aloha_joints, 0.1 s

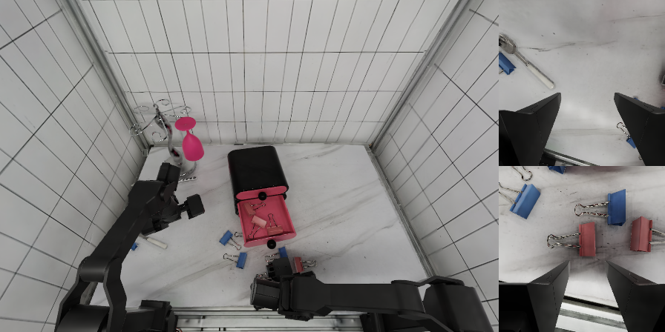R joints 80 91 50 -40 22 67, 111 -34 44, 39 8 -92, 20 -98 0, 43. L joints -4 82 65 -63 -3 -27, 279 292 136, 19 4 -98, 39 -92 4, 67. Camera -41 58 802, 64 0 -77, 0 -100 0
[-0.068, 1.435, 1.141, -1.092, -0.056, -0.474, 0.78, 1.403, 1.583, 0.869, -0.696, 0.380, 1.163, 0.51]

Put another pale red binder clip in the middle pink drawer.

[-0.068, 1.435, 1.141, -1.092, -0.056, -0.474, 0.79, 1.382, 1.604, 0.845, -0.639, 0.375, 1.130, 0.51]
